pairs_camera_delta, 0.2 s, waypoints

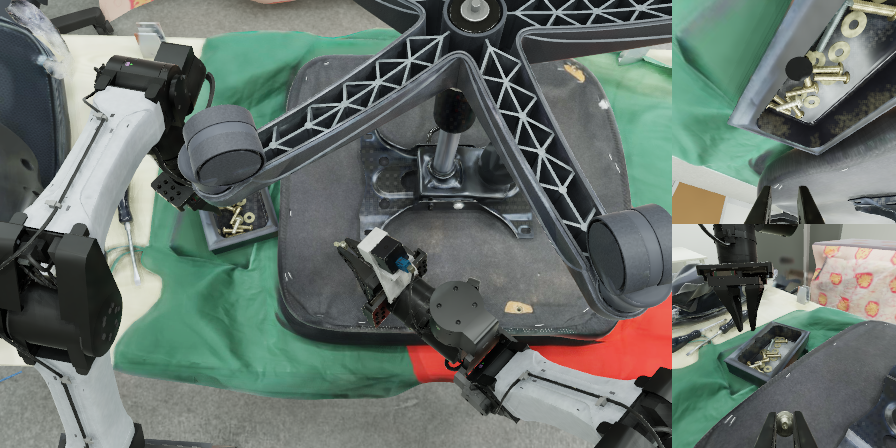R 17 34 794, -72 -57 39, 68 -69 26, 13. L -163 -29 856, 26 49 83, 66 -72 22, 18. Camera 909, 0 -33 -94

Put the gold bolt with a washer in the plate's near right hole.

R: position x=+41 y=+8 z=-2 rotation rx=-3.7 ry=+5.5 rz=+7.8 grip=-7 | L: position x=+1 y=-3 z=+8 rotation rx=+3.1 ry=-1.3 rz=+9.7 grip=+1
